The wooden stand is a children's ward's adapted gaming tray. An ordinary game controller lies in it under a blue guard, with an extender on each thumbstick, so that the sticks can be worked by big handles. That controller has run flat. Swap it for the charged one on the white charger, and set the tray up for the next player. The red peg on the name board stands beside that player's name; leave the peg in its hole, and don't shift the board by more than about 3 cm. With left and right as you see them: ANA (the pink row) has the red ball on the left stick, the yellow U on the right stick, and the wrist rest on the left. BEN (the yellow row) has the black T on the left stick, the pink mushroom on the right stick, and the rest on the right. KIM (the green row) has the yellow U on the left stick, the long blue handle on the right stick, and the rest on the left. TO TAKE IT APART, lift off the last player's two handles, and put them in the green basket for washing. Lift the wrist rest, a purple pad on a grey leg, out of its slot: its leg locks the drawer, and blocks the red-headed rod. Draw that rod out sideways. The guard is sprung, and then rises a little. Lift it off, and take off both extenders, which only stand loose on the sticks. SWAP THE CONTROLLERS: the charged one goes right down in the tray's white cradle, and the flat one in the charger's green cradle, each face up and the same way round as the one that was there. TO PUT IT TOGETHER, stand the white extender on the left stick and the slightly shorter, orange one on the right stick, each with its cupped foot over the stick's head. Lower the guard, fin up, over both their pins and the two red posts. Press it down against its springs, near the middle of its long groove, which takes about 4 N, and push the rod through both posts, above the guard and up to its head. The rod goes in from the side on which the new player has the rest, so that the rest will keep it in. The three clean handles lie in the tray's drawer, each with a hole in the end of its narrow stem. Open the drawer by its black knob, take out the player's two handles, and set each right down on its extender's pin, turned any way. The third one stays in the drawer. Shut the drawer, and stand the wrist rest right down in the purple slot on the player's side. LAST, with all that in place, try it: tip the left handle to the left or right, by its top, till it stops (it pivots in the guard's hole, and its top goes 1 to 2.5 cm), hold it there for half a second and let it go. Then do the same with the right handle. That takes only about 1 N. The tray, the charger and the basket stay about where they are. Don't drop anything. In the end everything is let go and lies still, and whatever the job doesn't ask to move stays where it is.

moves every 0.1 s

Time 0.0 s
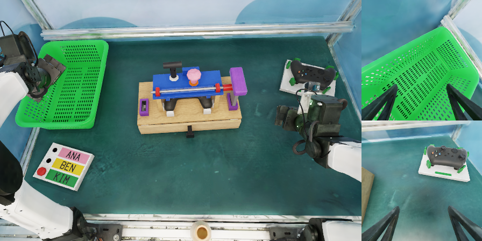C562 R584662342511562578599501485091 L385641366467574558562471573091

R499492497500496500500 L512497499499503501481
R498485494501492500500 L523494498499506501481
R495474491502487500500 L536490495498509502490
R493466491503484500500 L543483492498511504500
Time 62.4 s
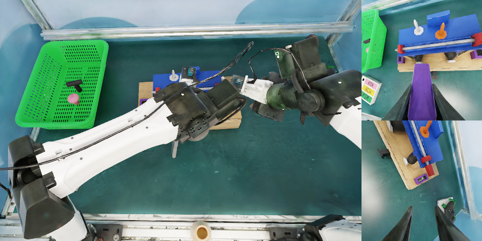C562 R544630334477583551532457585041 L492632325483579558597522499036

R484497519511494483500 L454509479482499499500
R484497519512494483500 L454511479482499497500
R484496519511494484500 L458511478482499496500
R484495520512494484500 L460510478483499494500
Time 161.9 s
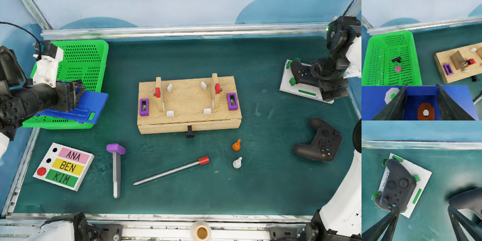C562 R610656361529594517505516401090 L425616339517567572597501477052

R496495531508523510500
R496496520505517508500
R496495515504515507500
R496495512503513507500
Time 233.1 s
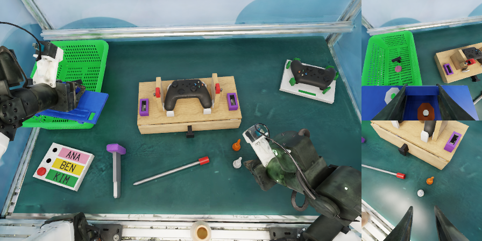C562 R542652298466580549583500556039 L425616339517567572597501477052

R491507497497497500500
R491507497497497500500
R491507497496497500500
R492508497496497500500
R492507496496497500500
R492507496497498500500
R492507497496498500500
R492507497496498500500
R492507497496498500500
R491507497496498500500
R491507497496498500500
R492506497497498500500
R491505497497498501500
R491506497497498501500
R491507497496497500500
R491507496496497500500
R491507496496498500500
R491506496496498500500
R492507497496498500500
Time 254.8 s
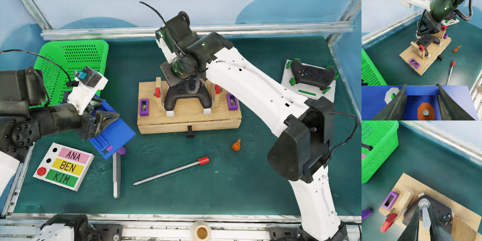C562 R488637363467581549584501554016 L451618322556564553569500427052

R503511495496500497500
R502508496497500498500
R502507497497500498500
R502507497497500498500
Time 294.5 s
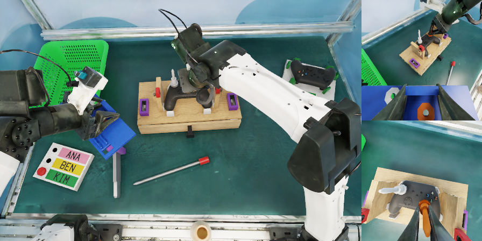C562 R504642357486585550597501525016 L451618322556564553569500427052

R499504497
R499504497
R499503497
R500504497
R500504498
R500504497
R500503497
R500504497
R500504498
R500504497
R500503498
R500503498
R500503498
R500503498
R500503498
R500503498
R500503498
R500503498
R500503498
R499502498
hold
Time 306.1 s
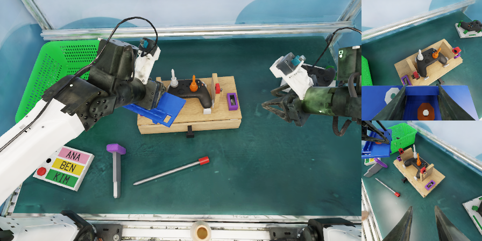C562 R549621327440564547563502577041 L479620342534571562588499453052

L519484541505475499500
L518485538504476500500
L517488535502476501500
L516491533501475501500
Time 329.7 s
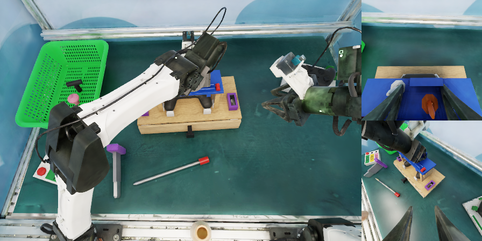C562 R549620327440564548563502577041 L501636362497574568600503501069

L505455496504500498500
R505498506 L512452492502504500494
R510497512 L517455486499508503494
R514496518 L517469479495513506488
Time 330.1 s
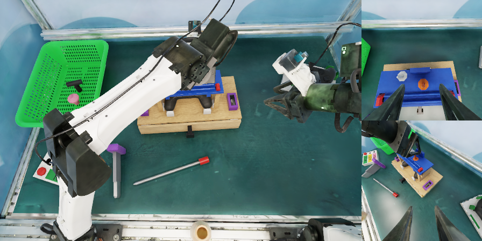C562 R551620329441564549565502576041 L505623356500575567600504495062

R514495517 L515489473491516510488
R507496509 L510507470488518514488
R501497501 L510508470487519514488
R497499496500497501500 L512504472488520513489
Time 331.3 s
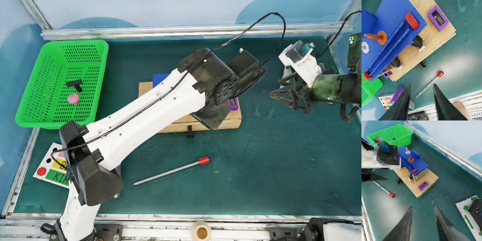C562 R554619333440564548564501577041 L509635324496596528574522436041

R499499497 L512538484487522505500
R499499498 L513539484487522505500
L515540484486522504500
L514542485486522505500
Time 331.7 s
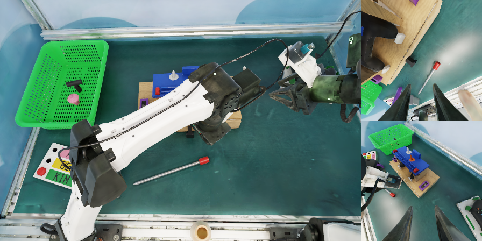C562 R554619333440564548563502577041 L510644316492599514557516420041

L513541486487521504500
L511532492490517503500
L510527494492514502500
L509524496493512501500
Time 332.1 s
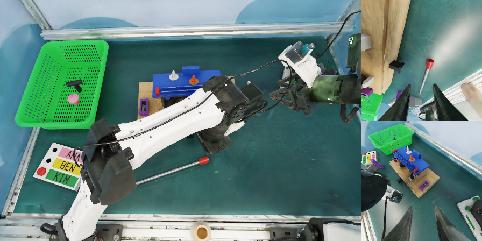C562 R554619333440564548563502577041 L512653310488599503544508410041

L508523496494511501500
L506522496494510502500
L505520498495508502500
L505519500496507501500
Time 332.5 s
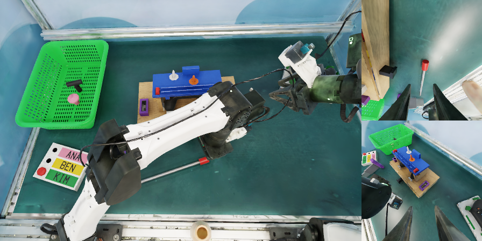C562 R554619333440564548563502577041 L513657307486599499536504407041

L504518500496506501500
L504517500497506501500
L504518500496506502500
L503518500497506502500
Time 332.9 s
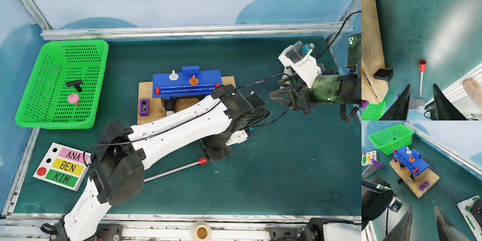C562 R554619333440564548563502577041 L513659305485599496532501405041

L503516502497504501500
L503512504499503500500
L503510506
L503510506
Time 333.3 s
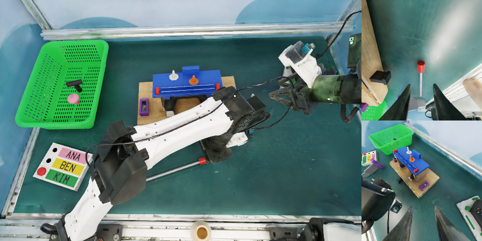C562 R554619333440564548563502577041 L513660305484599495530500405041

L503510506
L503510506
L503510506
L503510506
L503510506
L503509506
L503507506
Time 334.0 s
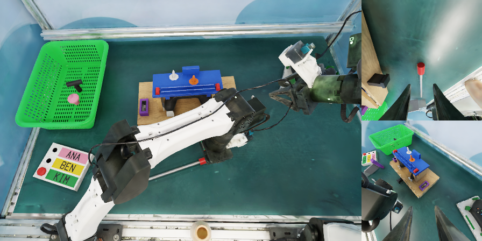C562 R554619333440564548563502577041 L513662305483598494528499404041

L503502505
L503499503
L502498503
L502498503
L502498503
L502498503
L502498503
L502498503
L502498503
L502498502
L501498502
L501498502
L501498502
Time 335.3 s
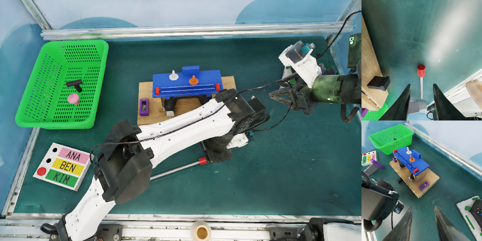C562 R554619333440564548563502577041 L514663305483598495528500404041

L501498502
L499508503
L497516504
L496516503
L495517501
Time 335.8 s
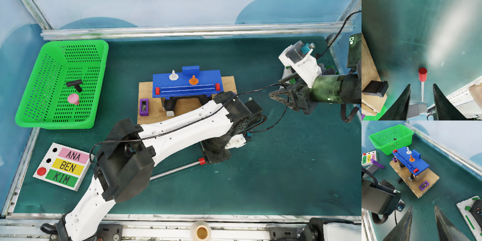C562 R554619333440564548563502577041 L513666306483598495528500404041

L498515500
L497516499
L497513499
L498508500
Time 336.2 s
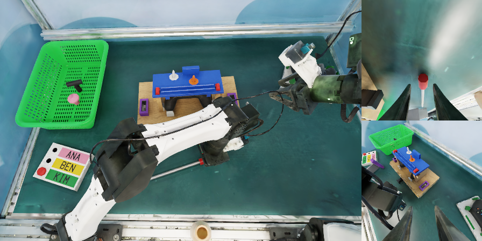C562 R554619333440564548563502577041 L513671306483598495528499404041

L498507500
L498507500
L496508499
L496509499
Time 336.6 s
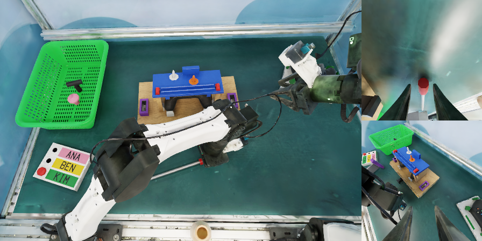C562 R554619333440564548563502577041 L513674306484599495528500404041

L496507499
L497504499
L497502499
L496501499
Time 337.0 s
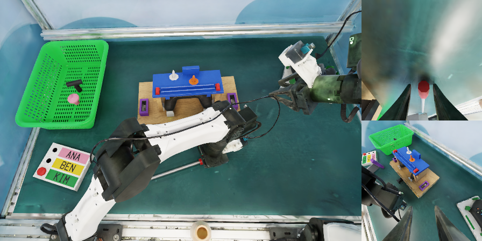C562 R554619333440564548563502577041 L513675306485599495528500404041

L496501498
L496500498
L497499499
L497499499
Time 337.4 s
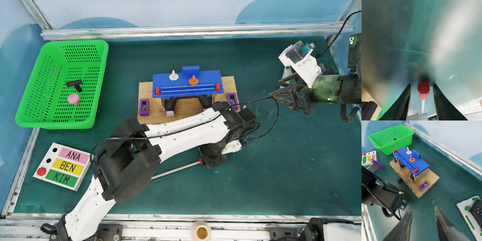C562 R554619333440564548563502577041 L512675306484599495528500404040

L498498499
L498498499
L498498499
L498498499
L498498499
L498498499
L498498499
L498498499
L498498499
L498498499
L498498499
L498498500
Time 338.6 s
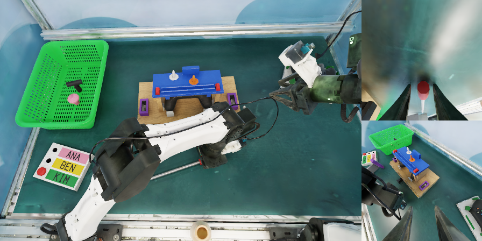C562 R554619333440564548563502577041 L512675306484599495528499404040

hold
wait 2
L500498500500500500492
L500498500500500500492
L500498501500500500484
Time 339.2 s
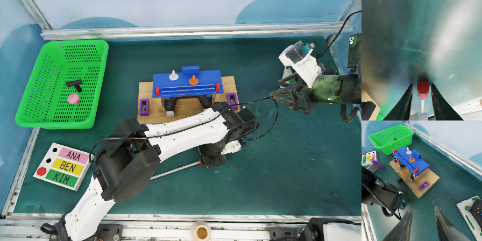C562 R554619333440564548563502577041 L512676306484599494528499404030

L500498501500500500484
L500498501500500500484
L500498501500500500487
L500498501501500500488
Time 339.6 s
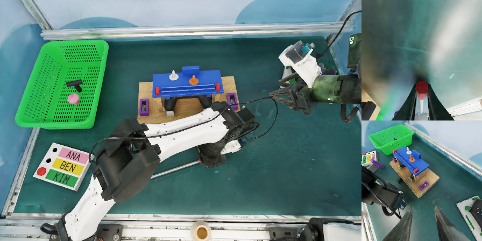C562 R554619333440564548563502577041 L512676306484599494528499404019

L500498500500500500492
L500498500500500500492
L500486500501500500492
L501474500
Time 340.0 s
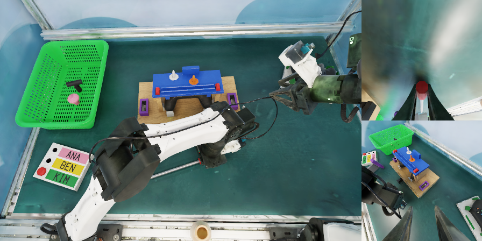C562 R554619333440564548563502577041 L511675306483598494528499404019

L500461504501498497490
L502448508502496492490
L500444514502492485490
L499444517502489480490
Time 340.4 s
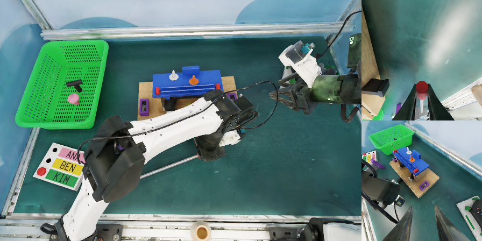C562 R554619333440564548563502577041 L510664309491599494533498406019

L497447519502487478490
L497453518501486478490
L503469512500490484490
L503471513499488485490
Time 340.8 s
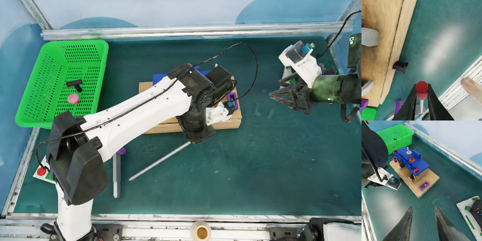C562 R554619333440564548563502577041 L506650315508600495544492411019

L501468514498486486490
L502468513499486487490
L496459517500483487490
L494453517500481486490
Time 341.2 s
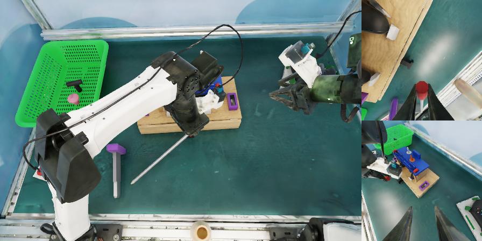C562 R554619333440564548563502577041 L503645319517598494556485418019

L497458513500484488490
L492458514500482488490
L489459514498480488490
L483461516497477488490
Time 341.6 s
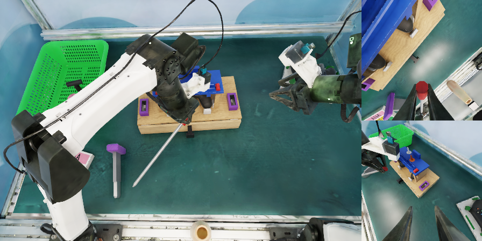C562 R554619333440564548563502577041 L497636324525597495569479431019

L479460519498475487490
L478466517498474487490
L478470514498475487490
L477478512497475488490
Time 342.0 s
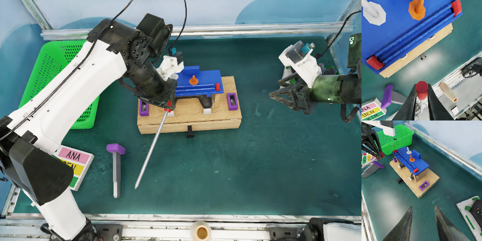C562 R554619333440564548563502577041 L486629330533594500583470452019

L475486512497475488490
R490503503499500499492 L475491514497475488490
R479505506498500499492 L475491516499475488490
R467508512498500497484 L479489516501477488490
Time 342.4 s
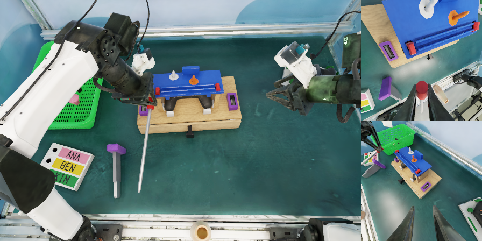C562 R550619332439565546562503579031 L473629332538592503591463479019

R462510518498501496484 L481489515502479488490
R467511522498504496484 L486489514502482489490
R469512524498506496487 L486489515503483489490
R468511525499506495490 L485490515503483489490
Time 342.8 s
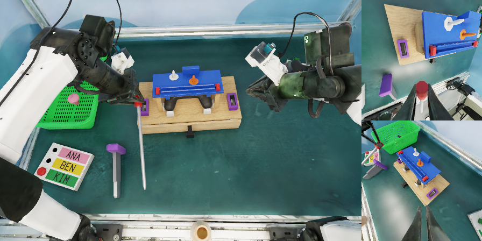C562 R537622335440568541560504580005 L465629334542590510591458498019

R466509526499505495493 L485490514503484489490
R464510526499505495500 L483489514504483490490
R464511526499506496500 L483489514504483490490
R465511524500506496500 L483490514504484490490
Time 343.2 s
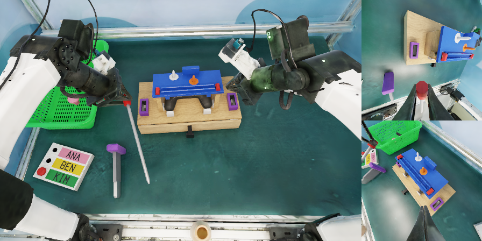C562 R525625340443572539559504580000 L456629336545588516587453516019

R464511524500506496500 L482490515505484490490
R463511524500505495500 L481491515505484490490
R463511524500505496500 L482491514505484490490
R463512523499505495500 L480490514506484490490
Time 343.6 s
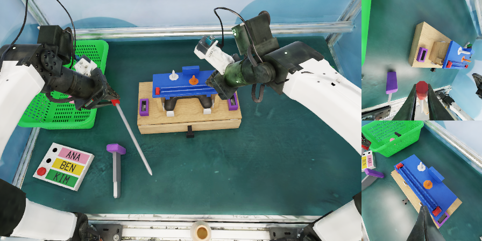C562 R512627346445575538560503580000 L447630337546586524580449531019

R463514522498505495500 L479489515507483490490
R467514519498505495500 L481489515507484491490
R472516515497504495500 L477489516507482490490
R477517512497504494500 L473490517508480489490
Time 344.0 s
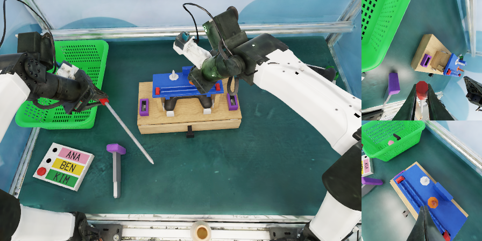C562 R500629352447576538560502580000 L438631338545583533569444546019

R486514509498504495500 L468491517508477489490
R494513505498504496500 L466490517509477489490
R500512502498503496500 L467488518511477490490
R501510504499503497500 L467488519511477490490
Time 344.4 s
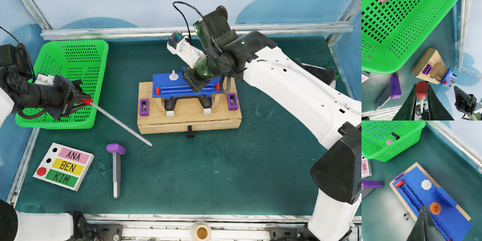C562 R498630352449578537561503579000 L425633339541579545550439561019

R500509505499503498500 L467488519512476491490
R500511504499503498500 L467487520513476491490
R500511504499502497500 L467487519514476492490
R500511504500502497500 L467486520514476493490
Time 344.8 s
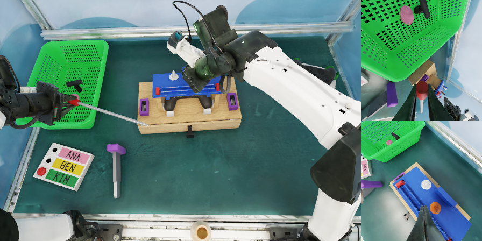C562 R498629352449578537562503579000 L414635339532575558528434569019

R500510505500502497500 L466485521515476493490
R500510505500502498500 L466484521515476494490
R499510505500502498500 L473483519513482497490
R499510505500502498500 L481488519513485499490
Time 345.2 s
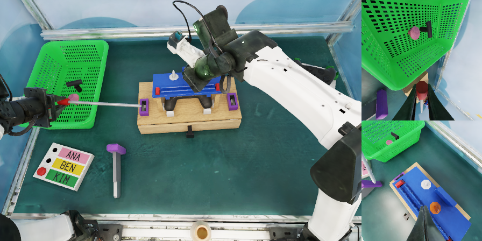C562 R498630352449578537562503579000 L406636341523570568508429570019

R499510504500502498500 L487492519512487500490
R499510504500502498500 L490495517511488500490
R499510505500502498500 L493492518511492501490
R499510504500502498500 L496488519511495502490
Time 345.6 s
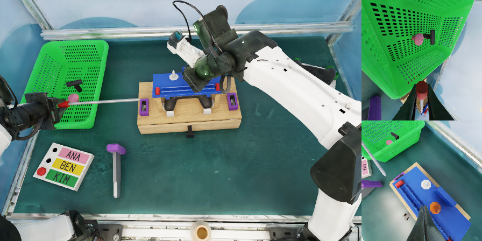C562 R498630352449578537562503579000 L405641341517569571499429570019

R499510504500502498500 L500487518511498503490
R500510505500502498500 L501487517510498503490
R500510505500502498500 L501488515510499503490
R499510504500502498500 L501488515509499503490
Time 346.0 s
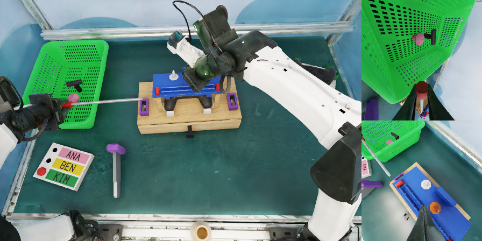C562 R498630352449578537562503579000 L406643341516568572498428569019

R499510504500502498500 L500487515509499503490
R499510505500502498500 L500485515509499503490
R499510505500502498500 L498483515509500503490
R499510504500502498500 L498483514509500502490
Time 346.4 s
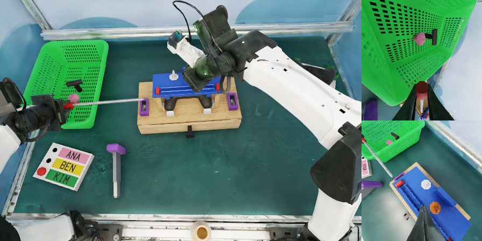C562 R498630352449578537562503579000 L406644342515568572497428569019

R499510505500502498500 L498482514509500502490
R499510504500502498500 L498482514509500502490
R499510504500502498500 L498483514509500502490
R499510504500502498500 L498483514509500503490
R499510504500502498500 L498483513509500503490
R500510505500502498500 L499483513508500502490
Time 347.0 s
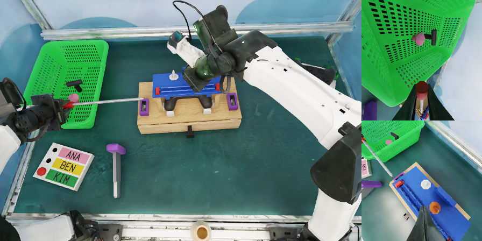C562 R498630353450578537562502578000 L406644342515567572497427569019

R499510504 L499483513508501502490
R499509503 L498482513508501502490
R498506503 L499482513508501502490
R498505502 L499482513508501502490
R498505502 L499482513508501502490
R498505502 L499482513508501502490
R498505502 L499482513508501502490
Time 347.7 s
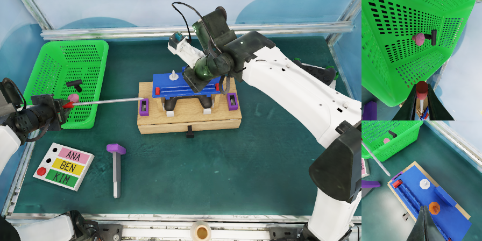C562 R498631353451579538563502578000 L406644342515567573497427568019

R498505502 L499483513508501502490
R498505502 L499484511507501502490
R498504502 L499487509506501502490
R499503501 L500489507505500501490
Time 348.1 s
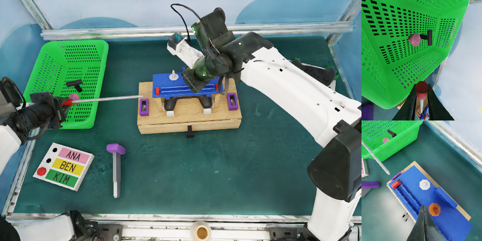C562 R498632353451579538563502578000 L406642344514565575498425566019

L500489507504500501490
L500490506503500501490
L500492505
L499492505
L499492505
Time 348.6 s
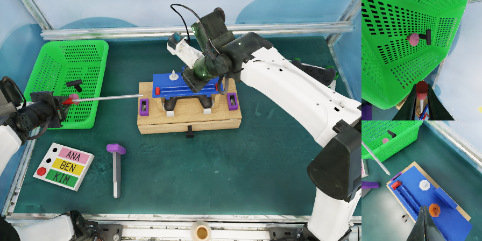C562 R498632354451578538563502577000 L406642344514564575498424565019

R501502499 L498492504
R501502499 L498492504503500501490
R501502499 L498492504
L498492505
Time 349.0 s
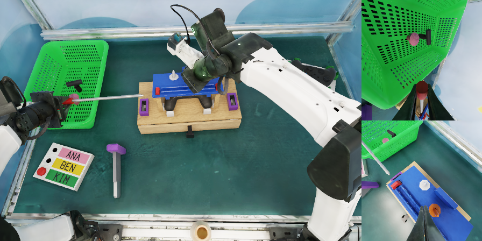C562 R498632353451579538563502577000 L406642344514564575498424565019

L498492504
L498492504
L498492505
L498492504
L498492504
L498492504
L498492504
L498492504
L499492504
L499493504
L499494503
